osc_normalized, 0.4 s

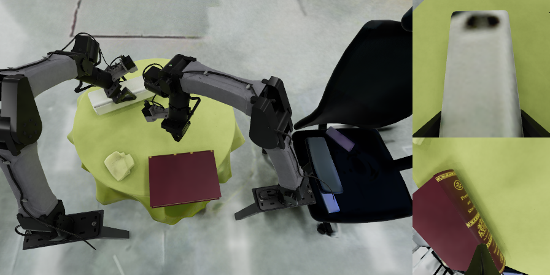R 217 -6 92, -31 10 -94, 82 -47 -32, 0. L 457 154 57, 20 -59 -78, -93 -35 3, 82. Camera -87 1 719, 42 -15 -90, -15 -98 9

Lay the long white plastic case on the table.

[0.000, 0.000, 0.000, 0.000, 0.000, 0.000, 1.00, 0.076, -0.087, -0.061, -0.012, 0.001, -0.359, -0.41]
